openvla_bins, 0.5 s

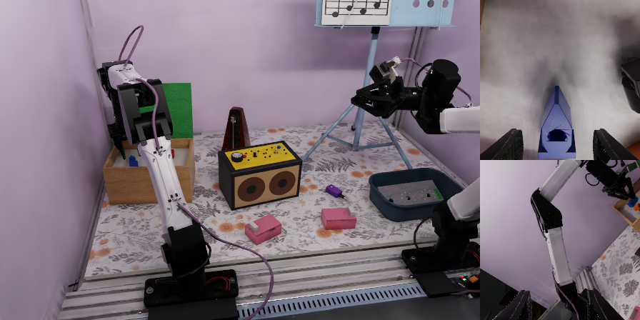R 288 -152 913, -100 -2 -6, -7 35 94, 30. L -317 -19 1100, -1 85 52, 92 -20 34, 39. Camera 688, 1 -85 -52

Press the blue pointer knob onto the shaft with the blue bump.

128 128 128 128 128 128 82 128 137 133 124 130 129 104
